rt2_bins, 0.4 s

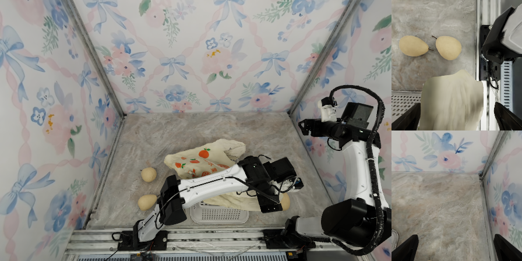R 375 -414 307, 79 1 -61, 2 -100 1, 91. L 113 -194 200, 2 -46 -89, -100 -3 -1, 91. Camera -114 80 865, 64 0 -77, -1 -100 -1

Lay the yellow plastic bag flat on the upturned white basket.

0 128 128 128 128 128 128 1 161 204 164 111 129 156 1
